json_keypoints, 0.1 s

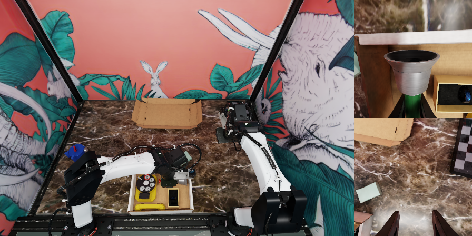R 331 -271 192, 49 8 -87, 17 -98 0, 42. L 183 -49 43, 7 -23 -97, -100 -1 -7, 21. Camera -126 -58 870, 64 -1 -77, -1 -100 0
{"right": {"points": [271.6, -281.4, 296.1, 325.4, -240.7, 192.1, 336.1, -301.7, 192.3]}, "left": {"points": [175.0, -21.8, 159.6, 162.7, -49.5, 41.7, 203.6, -49.3, 44.6]}}

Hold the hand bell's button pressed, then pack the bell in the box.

{"right": {"points": [271.6, -281.4, 296.0, 325.3, -240.4, 192.0, 336.2, -301.9, 192.1]}, "left": {"points": [180.3, -22.8, 152.8, 179.3, -53.5, 36.3, 199.3, -53.2, 37.8]}}
